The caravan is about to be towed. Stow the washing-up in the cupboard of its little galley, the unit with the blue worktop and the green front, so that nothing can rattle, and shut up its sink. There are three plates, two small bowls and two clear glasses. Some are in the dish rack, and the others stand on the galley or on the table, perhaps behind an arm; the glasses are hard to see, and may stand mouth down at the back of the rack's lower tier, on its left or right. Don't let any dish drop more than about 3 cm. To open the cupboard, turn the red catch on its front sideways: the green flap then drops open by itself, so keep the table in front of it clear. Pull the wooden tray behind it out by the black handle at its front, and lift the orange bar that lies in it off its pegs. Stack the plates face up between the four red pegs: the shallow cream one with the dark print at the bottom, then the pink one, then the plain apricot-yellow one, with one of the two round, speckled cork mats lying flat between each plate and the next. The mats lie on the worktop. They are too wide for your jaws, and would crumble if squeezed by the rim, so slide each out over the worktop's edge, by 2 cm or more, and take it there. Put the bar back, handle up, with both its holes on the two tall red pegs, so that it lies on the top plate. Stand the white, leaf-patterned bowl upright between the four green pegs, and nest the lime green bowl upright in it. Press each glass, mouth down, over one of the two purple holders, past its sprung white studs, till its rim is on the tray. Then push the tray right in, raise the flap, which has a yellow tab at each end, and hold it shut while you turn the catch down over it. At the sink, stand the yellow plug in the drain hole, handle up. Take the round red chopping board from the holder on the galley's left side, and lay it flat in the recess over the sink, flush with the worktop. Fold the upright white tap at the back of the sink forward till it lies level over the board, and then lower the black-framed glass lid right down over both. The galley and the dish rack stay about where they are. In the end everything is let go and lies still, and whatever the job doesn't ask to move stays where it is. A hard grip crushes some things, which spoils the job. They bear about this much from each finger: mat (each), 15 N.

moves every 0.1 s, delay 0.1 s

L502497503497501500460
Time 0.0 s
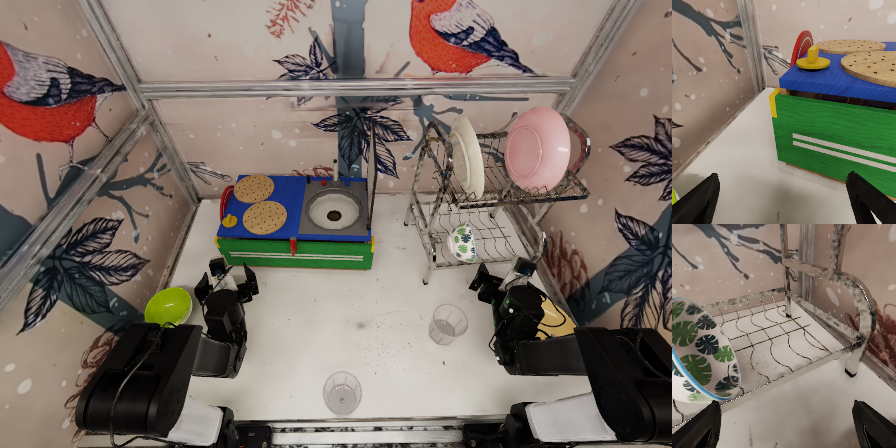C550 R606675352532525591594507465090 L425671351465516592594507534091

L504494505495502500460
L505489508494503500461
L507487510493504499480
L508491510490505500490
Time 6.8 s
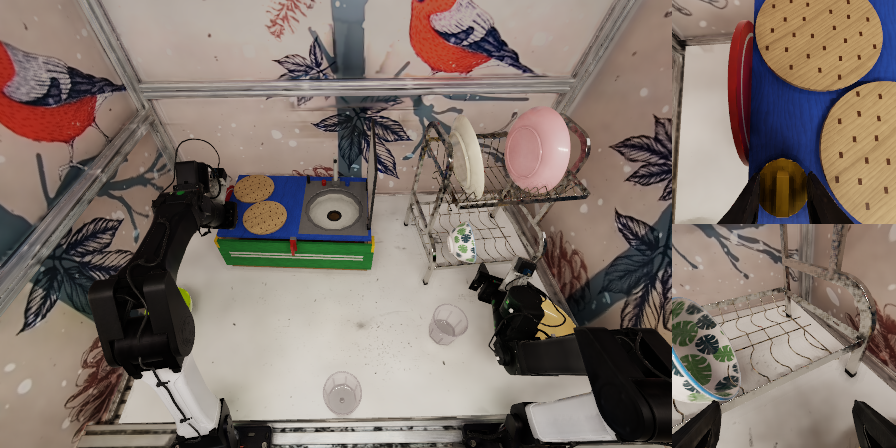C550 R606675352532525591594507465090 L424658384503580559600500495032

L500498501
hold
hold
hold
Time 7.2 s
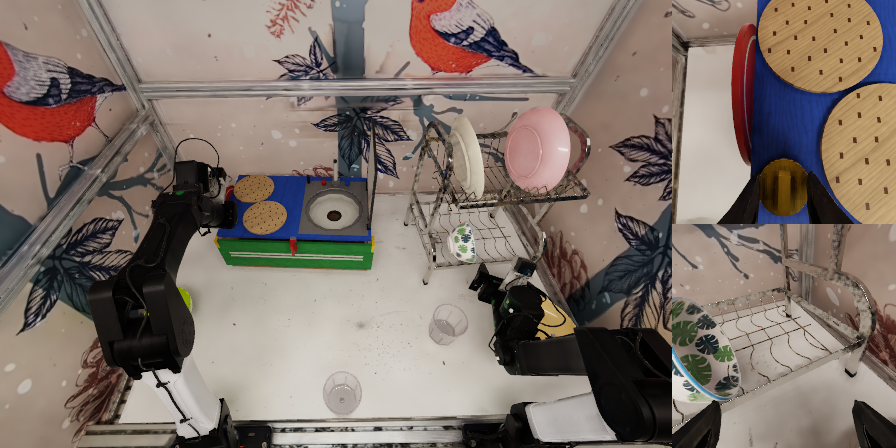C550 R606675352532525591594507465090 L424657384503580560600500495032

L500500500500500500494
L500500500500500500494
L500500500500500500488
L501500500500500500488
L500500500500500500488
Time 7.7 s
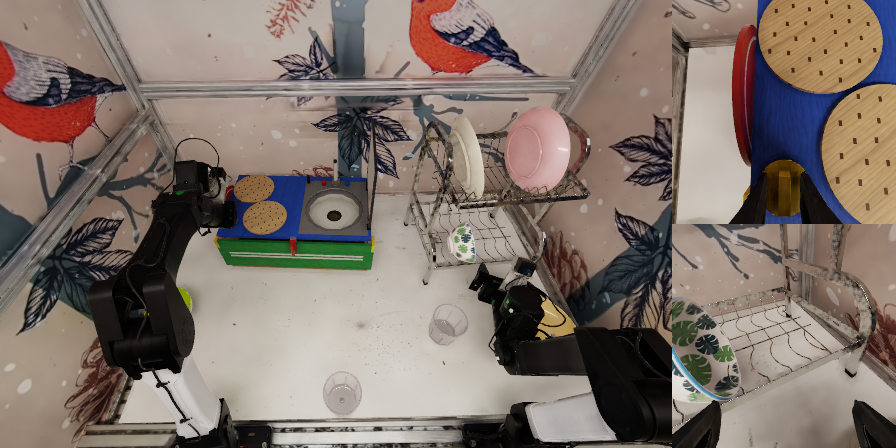C550 R606675352532525591594507465090 L424657384503580560600500495017

L500500500500500500491
L500500500500500500492
L500500500500500500495
L500500500499500500495
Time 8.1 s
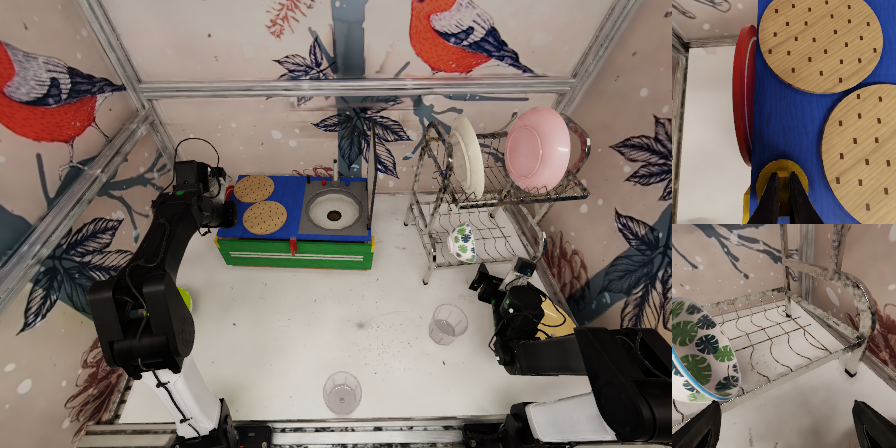C550 R606675352532525591594507465090 L424657384503580560600500496007

L500500500500500500495
L500500500500500500495
L500483500500500500504
L500465499
L500448499
L500443499
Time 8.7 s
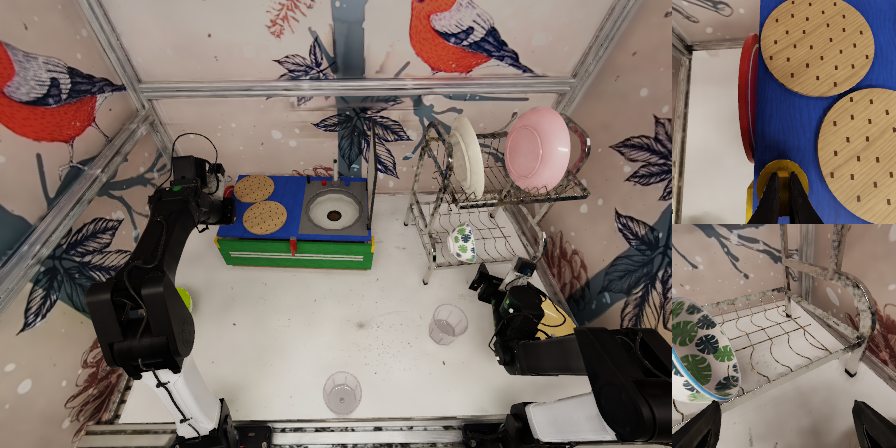C550 R606675352532525591594507465090 L424651384502579561600500496007

L501469496496501499500
L502499493492501499500
L502523494489501498500
L501528497489501498500
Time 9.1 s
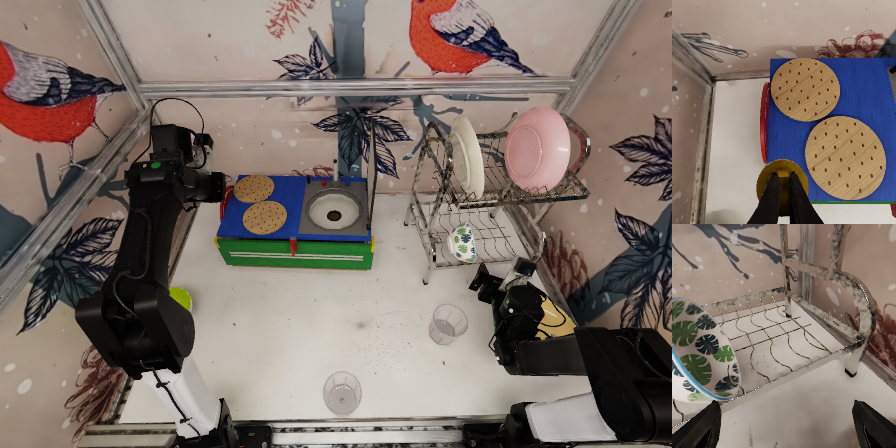C550 R606675352532525591594507465090 L424633384502575566600502496007

L501522500492501498500
L500517501495501499500
L500510502497500499500
L500503502
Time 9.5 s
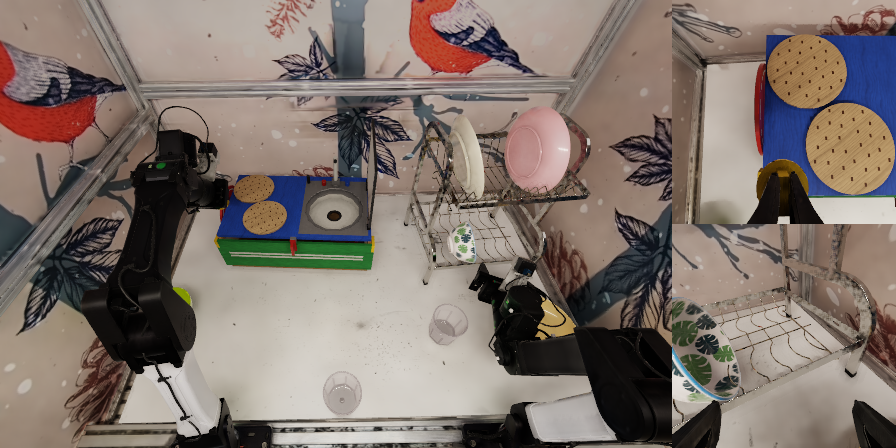C550 R606675352532525591594507465090 L424639384502580560600500496007

hold
hold
L500498501
L500498501
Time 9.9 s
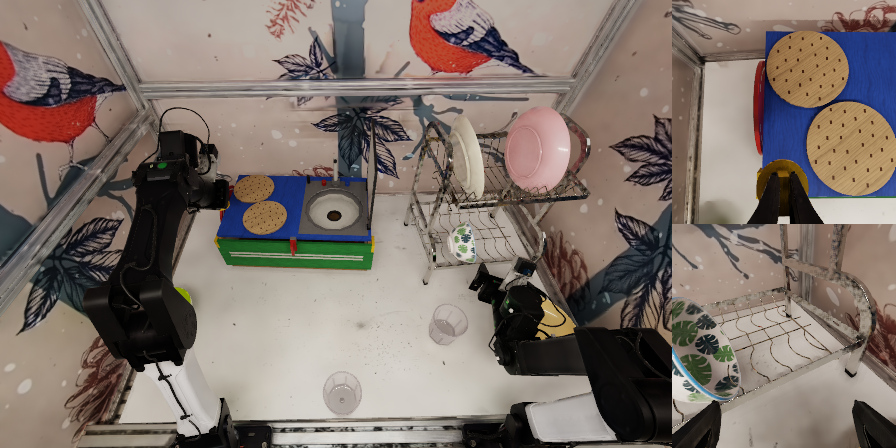C550 R606675352532525591594507465090 L424640384503580559600500496007

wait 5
L515501502500502500500
L529503505499504500500
L541505507499505499500
L534505506499504499500
L532505504499503499500
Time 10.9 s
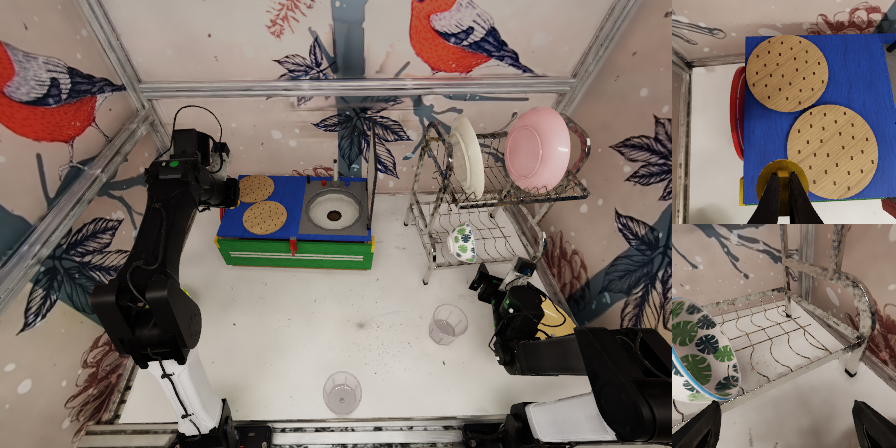C550 R606675352532525591594507465090 L435640386507580559599499489007

L531503505499502500500
L537503507499502500500
L530503505
L532505503498502500500
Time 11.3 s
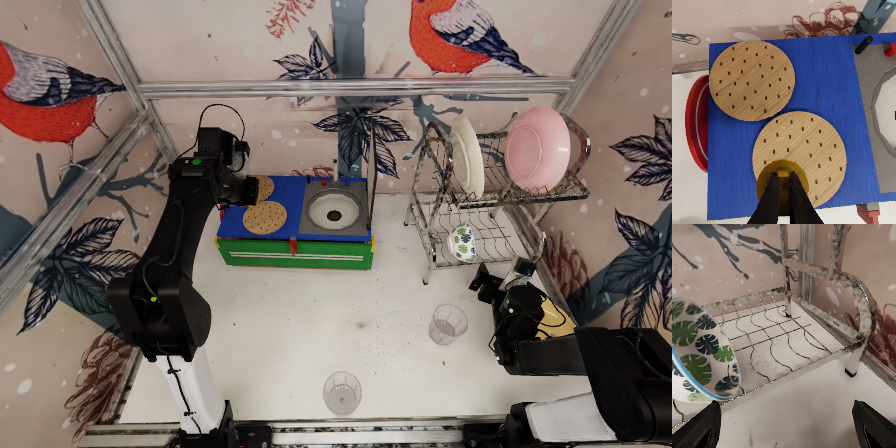C550 R606675352532525591594507465090 L446641388510580559599499485007

L532505503498501501500
L537504505498501501500
L529504503
L531506502498501501500
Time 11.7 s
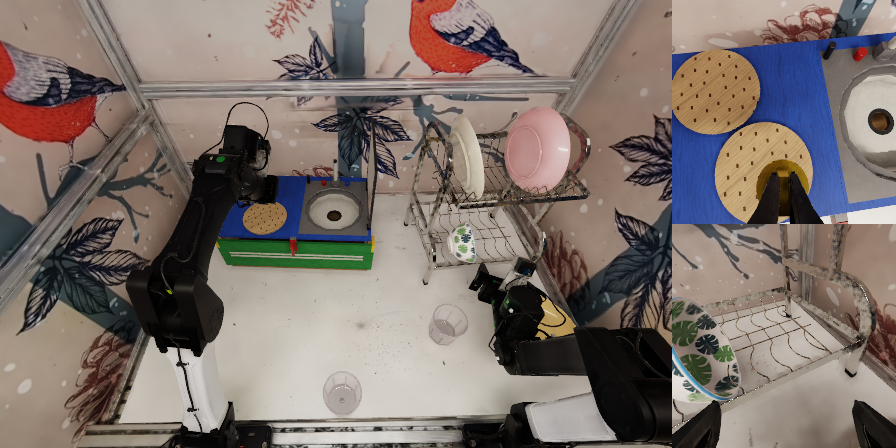C550 R606675352532525591594507465090 L456641390512581558598499482007

L530507502498500501500
L536507504499501502500
L527507502
L530510499499501501500
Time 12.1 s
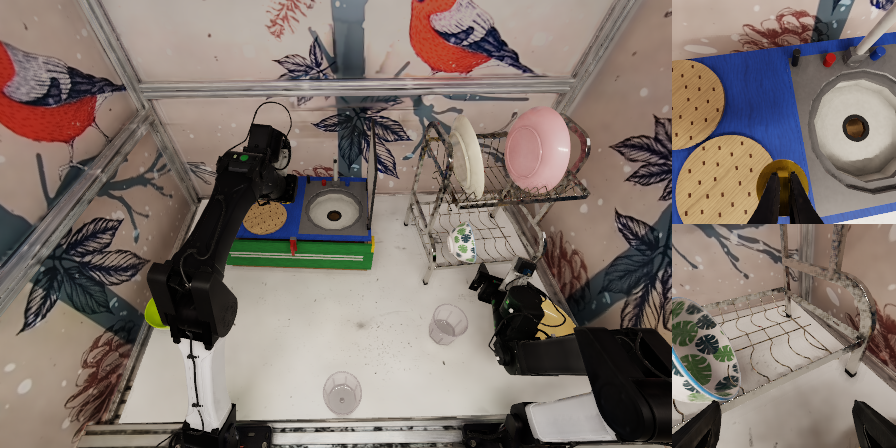C550 R606675352532525591594507465090 L467642391513581558598499479007

L530512499499501501500
L535514501500502501500
L527512503
L530512503502502501500
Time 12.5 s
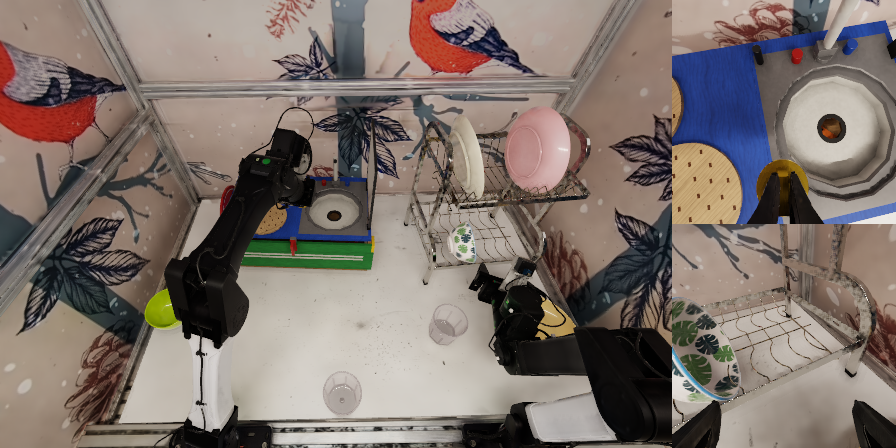C550 R606675352532525591594507465090 L477646390515582555597499475007

L531512505504501500500
L534513506504501500500
L532522509503501500500
L524528511
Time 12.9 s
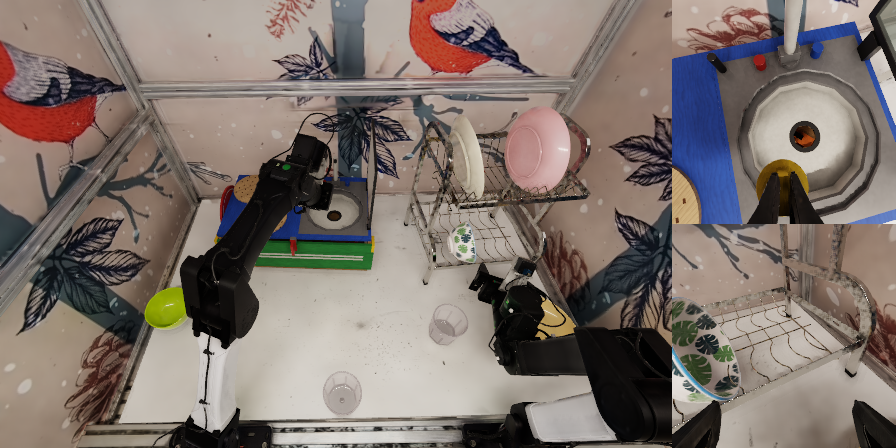C550 R606675352532525591594507465090 L488648391518580557596499471007

L515527514
L508520511501499501500
L505515511
L505509510
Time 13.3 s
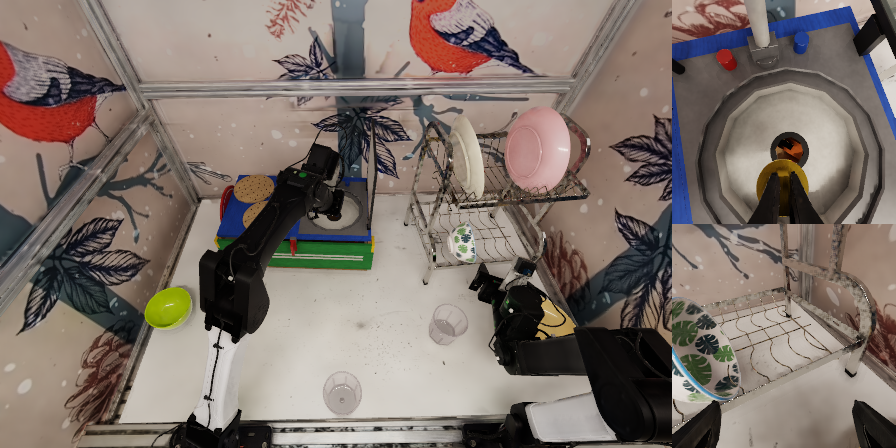C550 R606675352532525591594507465090 L493656393518581556595499470007

L505508510
L505507510
L505506509
L504505509
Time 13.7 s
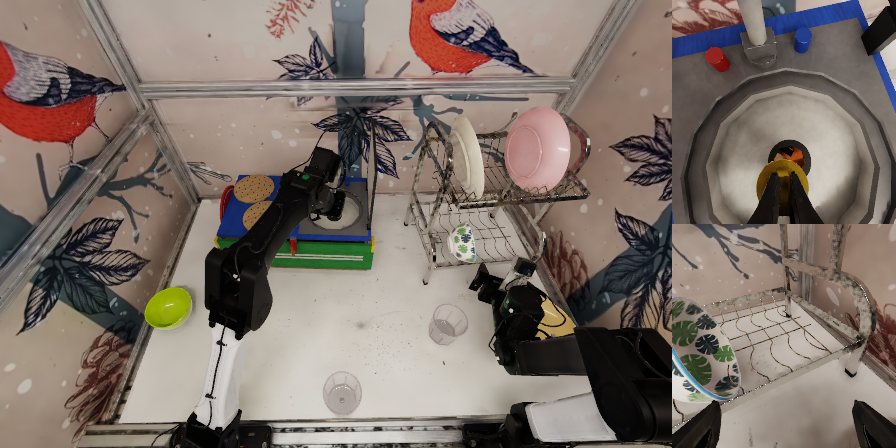C550 R606675352532525591594507465090 L494659395518581556595499470007

L504505509
L504504507
L503501506
L502499504
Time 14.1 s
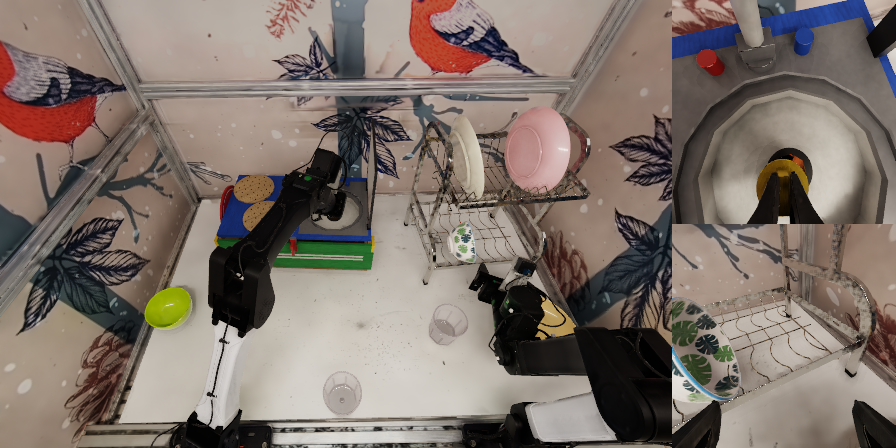C550 R606675352532525591594507465090 L495661397518581556595499470007

L502499504
L502499504
L502499504
L502500503
L502500501
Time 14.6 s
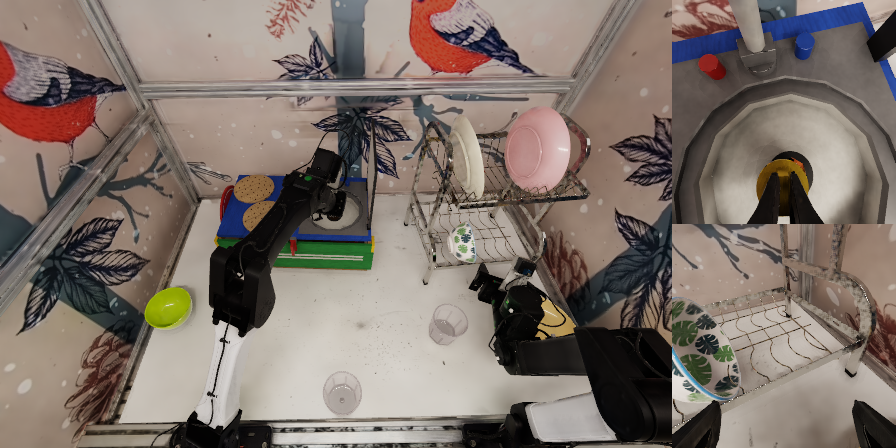C550 R606675352532525591594507465090 L495661398518580557596500471007

hold
hold
hold
L499502499
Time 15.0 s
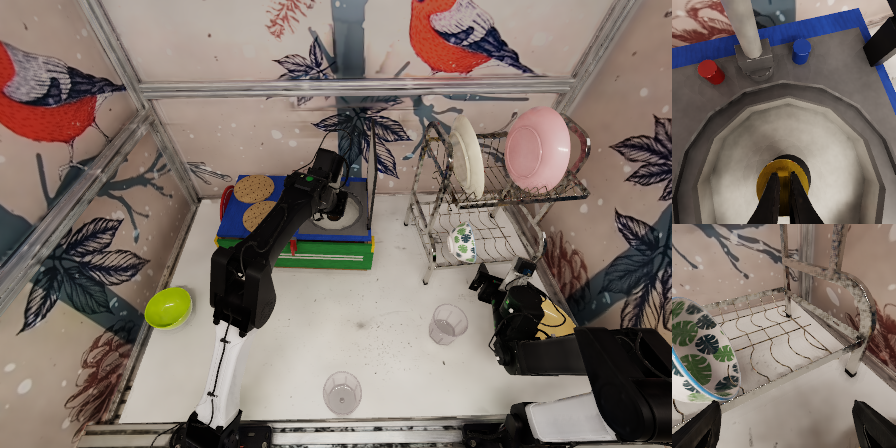C550 R606675352532525591594507465090 L495661398518580558596500471007

L499502499
L499502499
L499502499
L499502499
L499502499
L501505498
L504509497
L503507498
L504504499
L503502501
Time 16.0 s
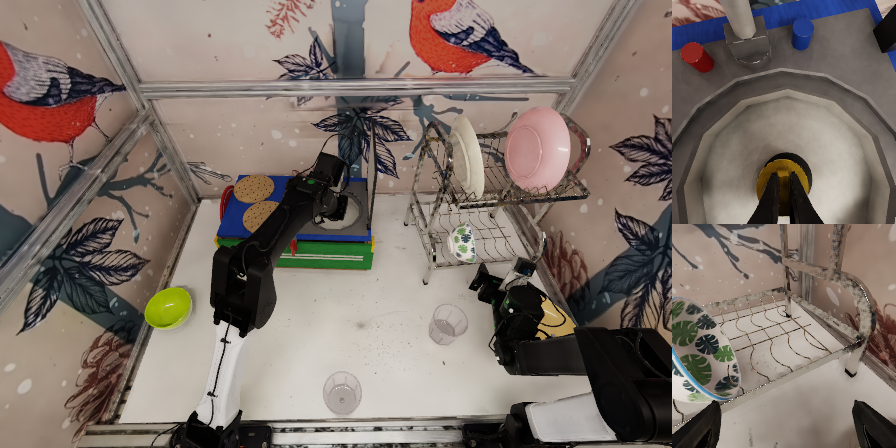C550 R606675352532525591594507465090 L496664397517581556596500471007

L502503500
L502503500
L500502500
L499503499
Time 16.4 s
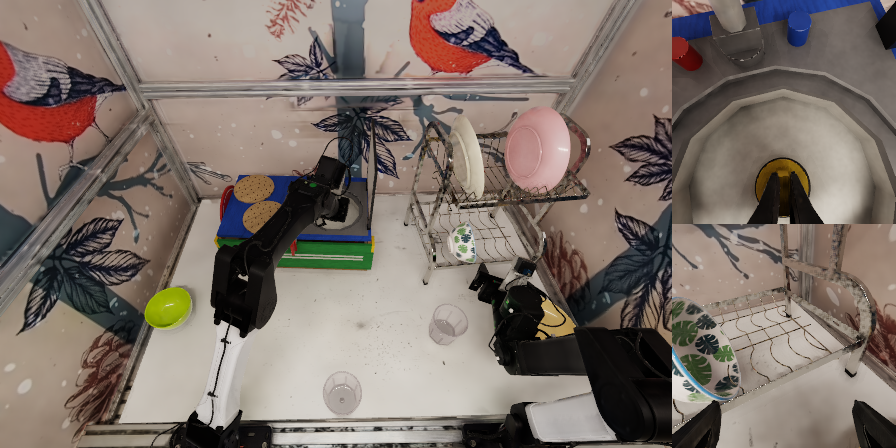C550 R606675352532525591594507465090 L497666398517580557596500471007

L500503499
L500503499
L499503499
L500503499
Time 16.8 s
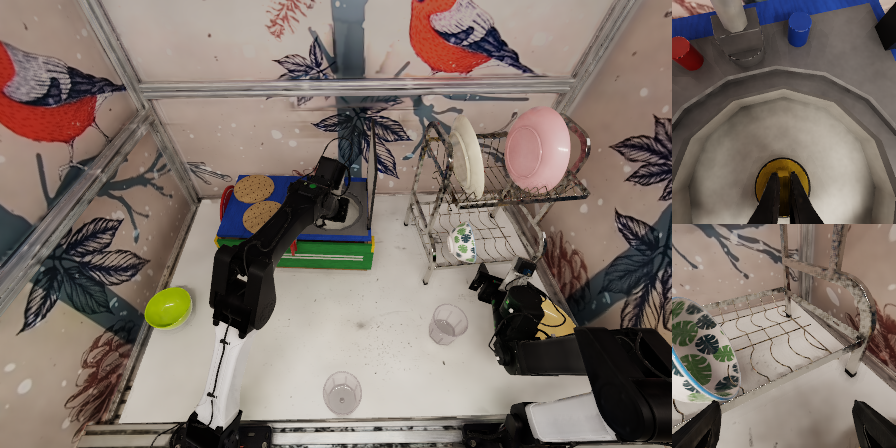C550 R606675352532525591594507465090 L497666398518580558596500471007

L500503499
L499503499
L500503499
L500503499
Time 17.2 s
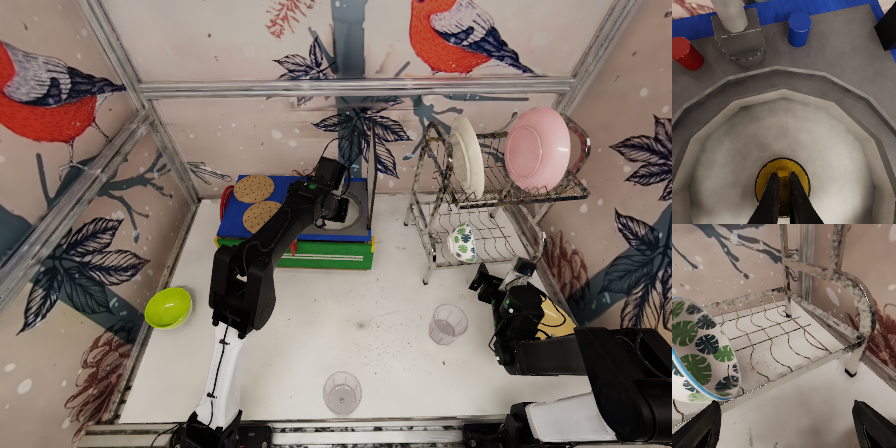C550 R606675352532525591594507465090 L497666398518580558596500471007

L500503499
L499503499
L500503499
L500502499
L500503499
L500503499499501500517
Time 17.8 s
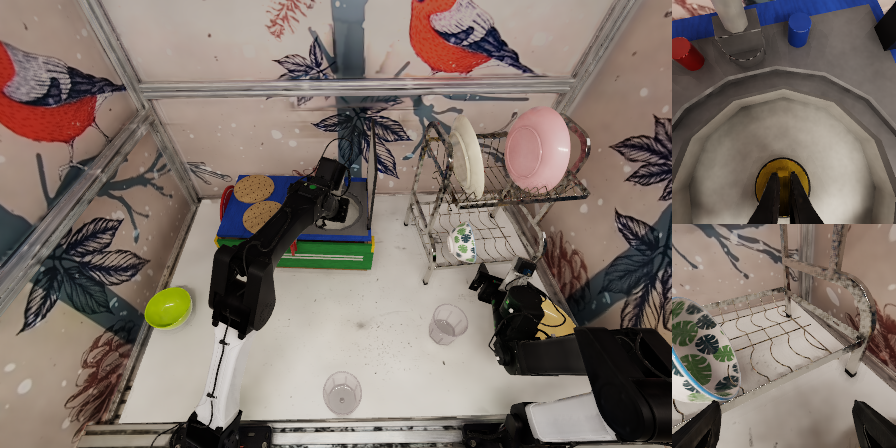C550 R606675352532525591594507465090 L497666398518579558596500471007

L499503499499501500517
L500501500499501500511
hold
hold
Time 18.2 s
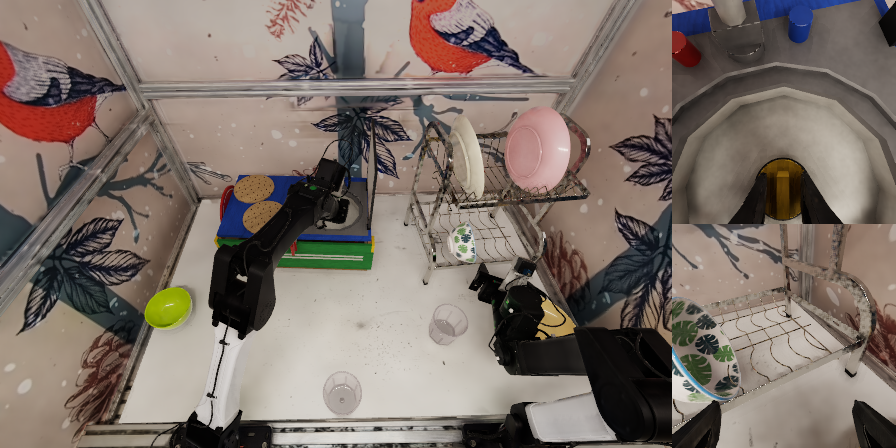C550 R606675352532525591594507465090 L497667398517580558596500471023

hold
L497487492
L495476484
L491464475500501500514
L486452468500501499514
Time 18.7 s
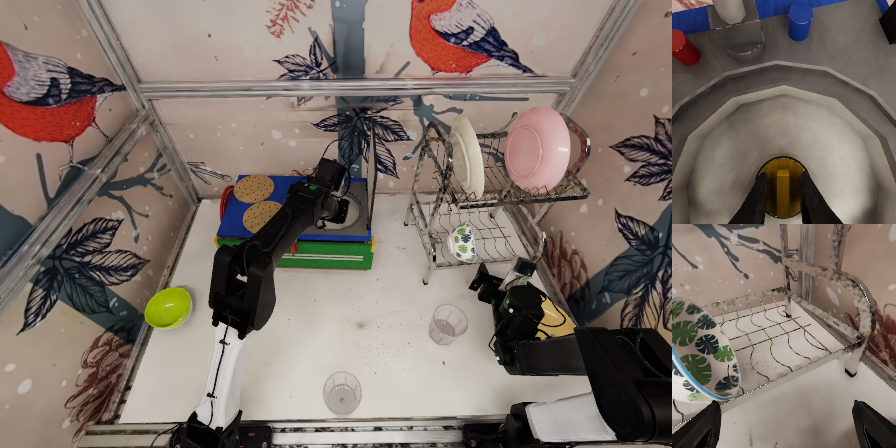C550 R606675352532525591594507465090 L496667396517581557596501471026

L476446472503502497508
L469444481507502494500
L464452486508503493500
L458462494508500495500
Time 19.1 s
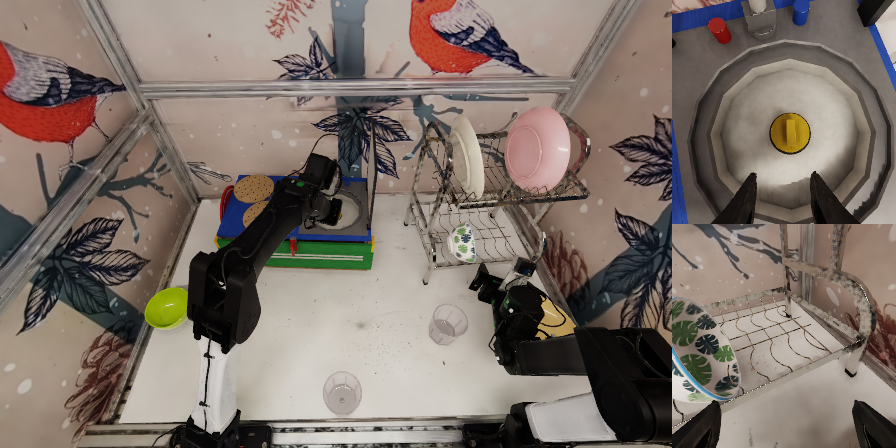C550 R606675352532525591594507465090 L490658388518582555595500469037

L459466499509498496500
L462466501509497497500
L462467503510496497500
L460467506510495497500
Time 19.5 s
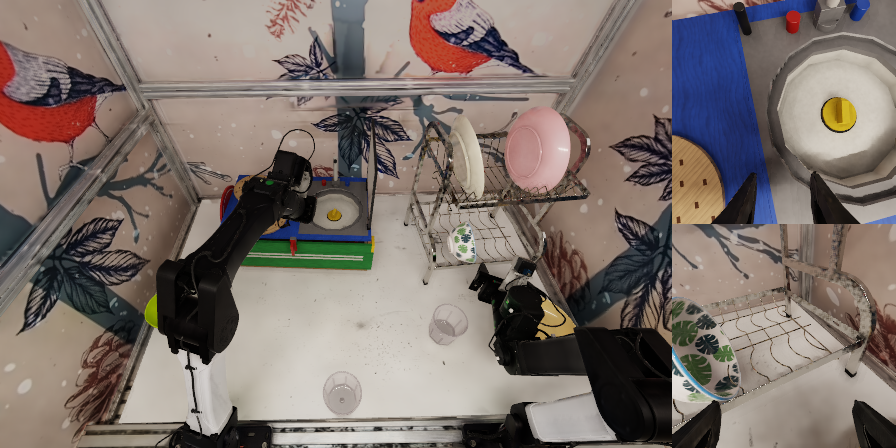C550 R606675352532525591594507465090 L474655387516581557597499474037

L458469507510495498500
L473472506509497498500
L473474505509497498500
L470475505509497498500
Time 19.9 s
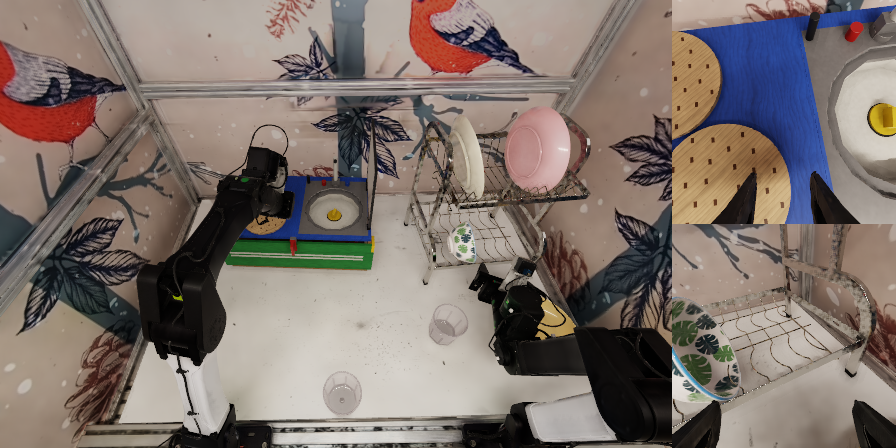C550 R606675352532525591594507465090 L461653389511580560598500481037

L463475506510496498500
L471473506510497498500
L469473505510497498500
L469472505511498499500
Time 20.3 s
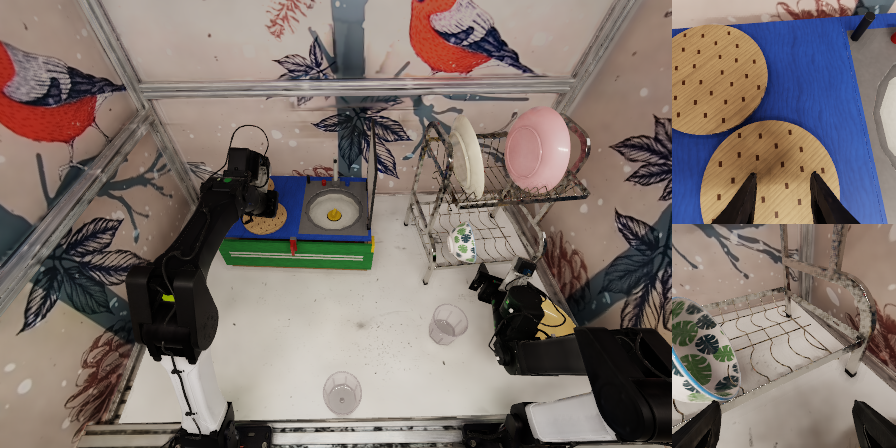C550 R606675352532525591594507465090 L449653391508579561599500487037

L464473504511498499500
L473473503510499499500
L471473503511499499500
L470473504511500499500
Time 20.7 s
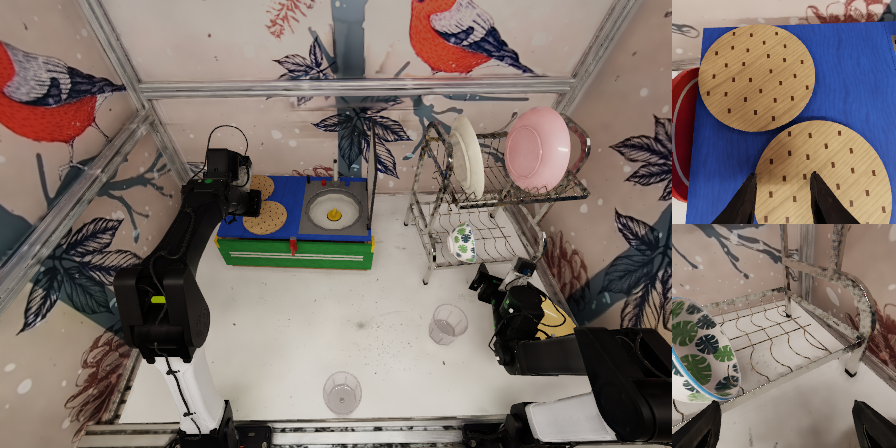C550 R606675352532525591594507465090 L438654392505578562600500491037

L467474504511500499500
L473473503511500499500
L476475503510500499500
L483476503510501499500
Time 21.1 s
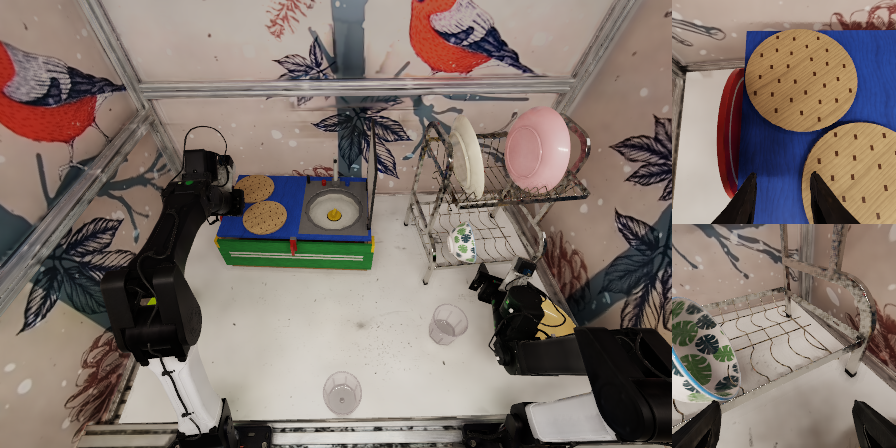C550 R606675352532525591594507465090 L427653392503576564600500495037

L485477504510501500500
L488477504509501500500
L487479503508500500500
L489480503508500500500
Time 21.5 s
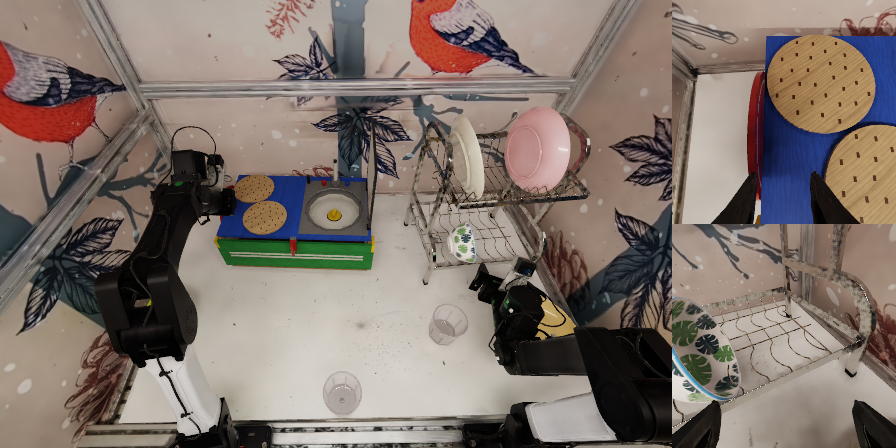C550 R606675352532525591594507465090 L422652392503575566600500495037

L491480504508501500500
L492480505508501500500
L492481505508501500500
L491481505508501500500
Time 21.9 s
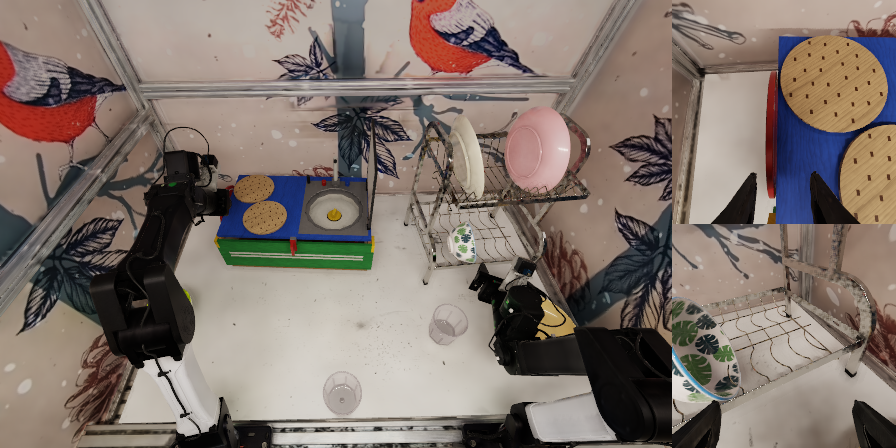C550 R606675352532525591594507465090 L419652392503575567600500496037

L494481505508501500500
L497482505507501500500
L500482505507501500500
L501482505507501500500
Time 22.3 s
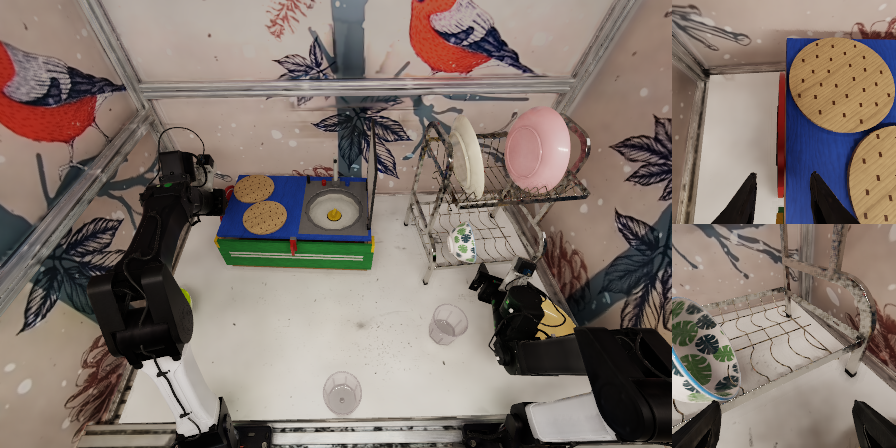C550 R606675352532525591594507465090 L417652392502574567600500497037

L501482505507501500500
L501482505507501500500
L500483504506501500500
L500486502505501500500
L500487501504500500500
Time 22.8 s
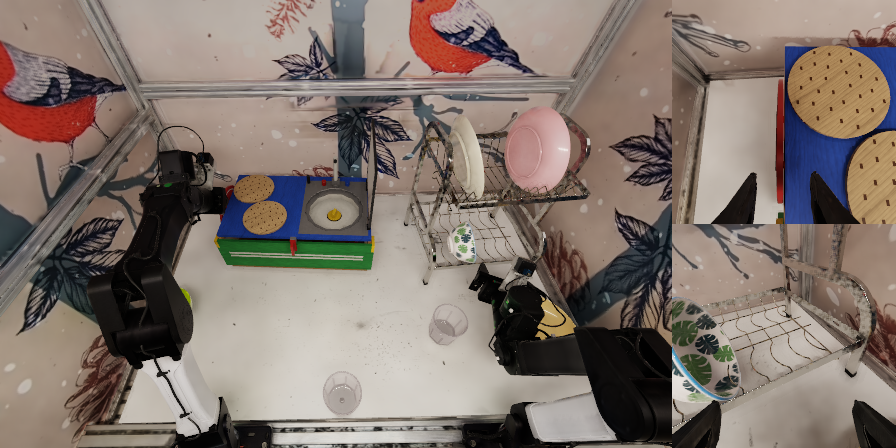C550 R606675352532525591594507465090 L417650393503572569600500496037

L499489500503500500500
L500491499
L499495499
hold
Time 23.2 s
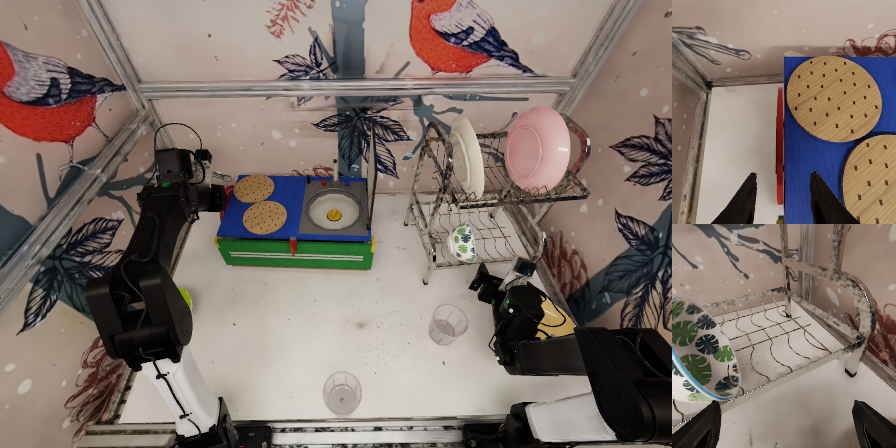C550 R606675352532525591594507465090 L417648394503570572600500495037

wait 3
L500507504
L499514507
L499514507
L499520509
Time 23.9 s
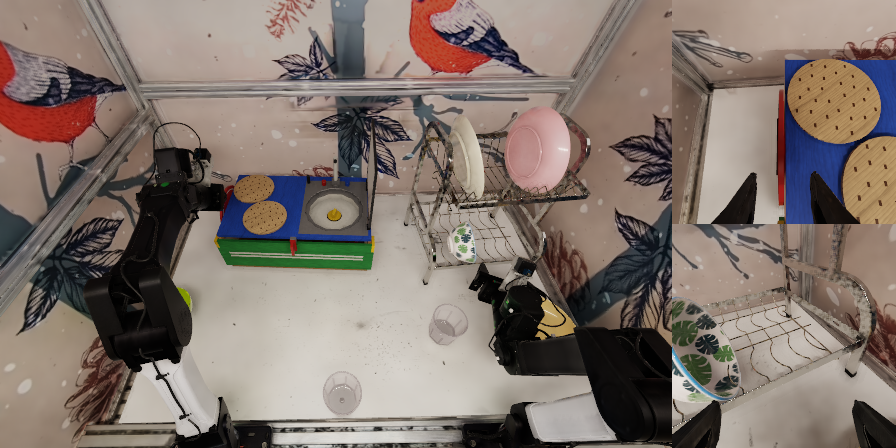C550 R606675352532525591594507465090 L417647394503568573600500496037

L499527509
L499532510497499500500
L500533508496499499500
L500535507495499499500
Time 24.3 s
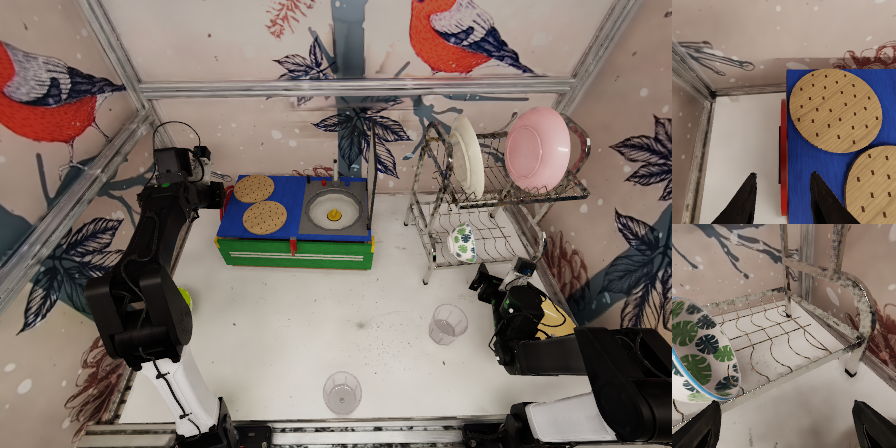C550 R606675352532525591594507465090 L417647396503566575600501495037

L500533506495499499500
L500533506495499499500
L500535506495499499500
L500536506495499499500
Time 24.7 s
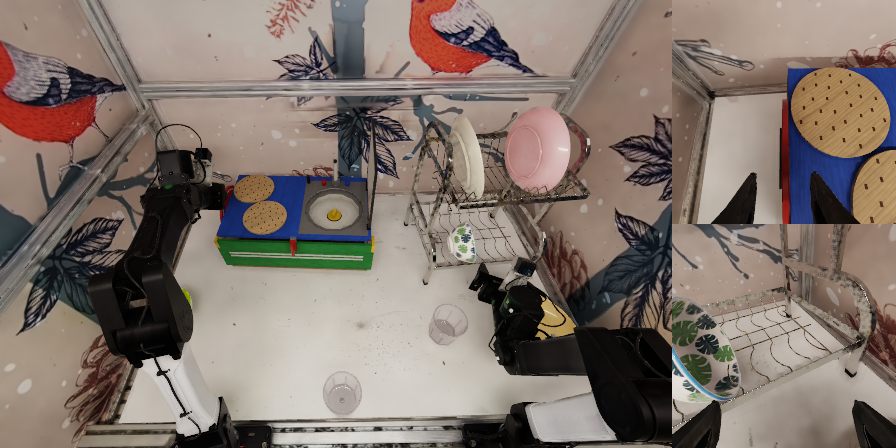C550 R606675352532525591594507465090 L416649398503566575600501495037

L500534505495499499500
L500531504495499499500
L500528503495499499500
L500527502495499499500
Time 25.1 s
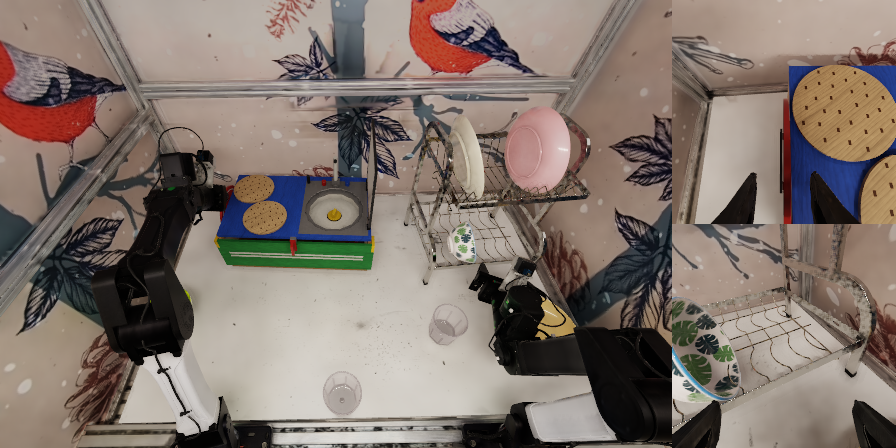C550 R606675352532525591594507465090 L416651399503566575600501495037

L501527501495499499500
L501527501495499499500
L500525500495499499500
L499515500496499500500
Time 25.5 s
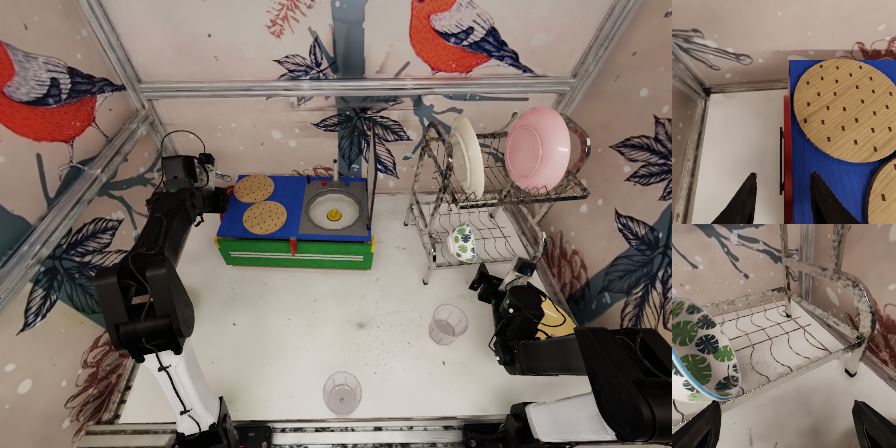C550 R606675352532525591594507465090 L416655399503568573600500496037

L499504500
L499497500
L500496500
L500496500
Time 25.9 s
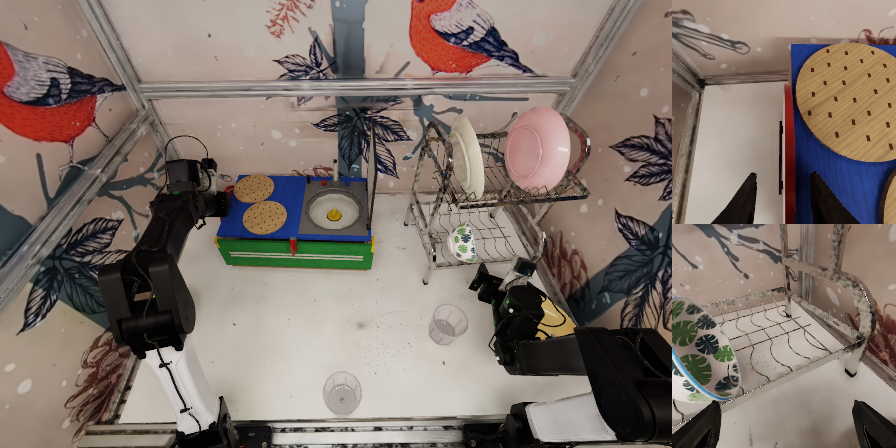C550 R606675352532525591594507465090 L416659399503570572600500496037

L500496500
L500496500
L501496500
L501496500
L501496500
L501496500
L501497500
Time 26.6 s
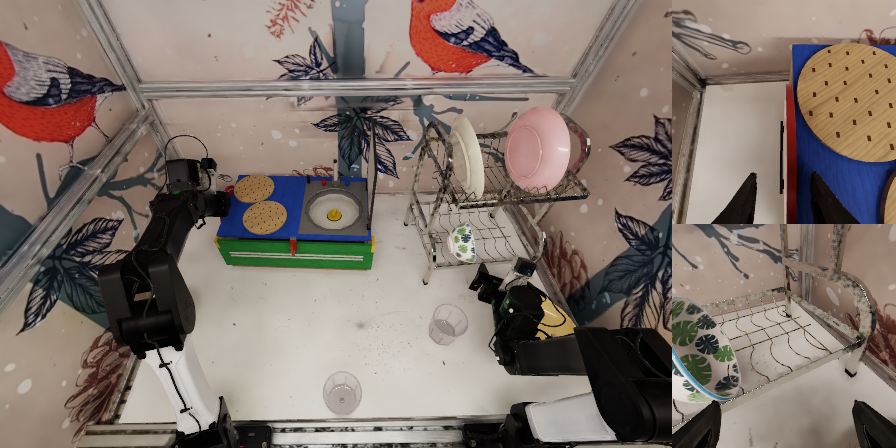C550 R606675352532525591594507465090 L416658399503570571600500496037

L501498500
hold
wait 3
L500499500501500500462
L500499500501500500462
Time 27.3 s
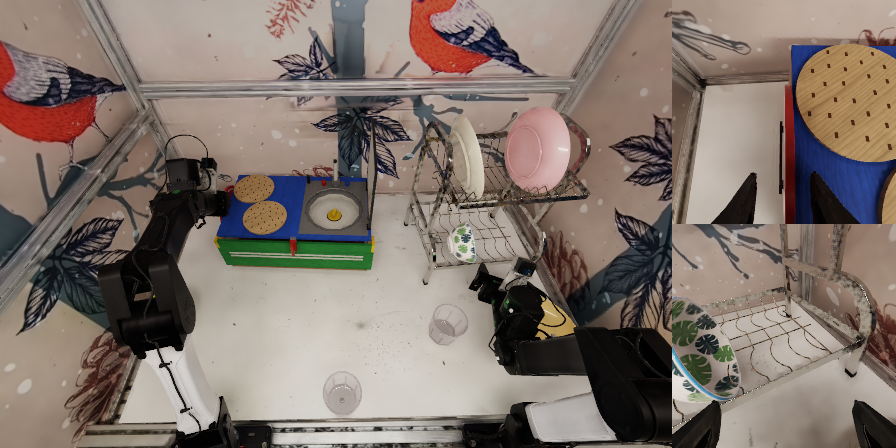C550 R606675352532525591594507465090 L416658399503570571600500496026

L500499500501500500485
L498499500501500500495
L498499500501499500495
L498499500501499500495
L499479496509500500495
L498459492516500500495
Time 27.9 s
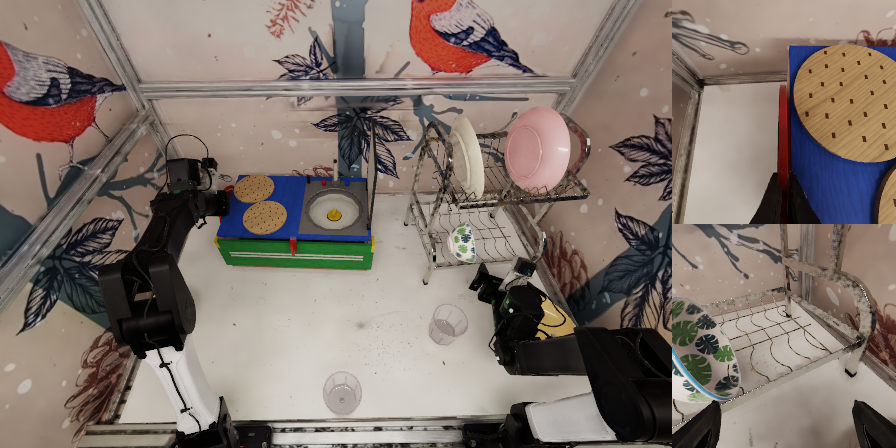C550 R606675352532525591594507465090 L416658399503569572600500496006

L498440491521500500495
L497424495524500500495
L495415502526501499495
L494417503525501499495
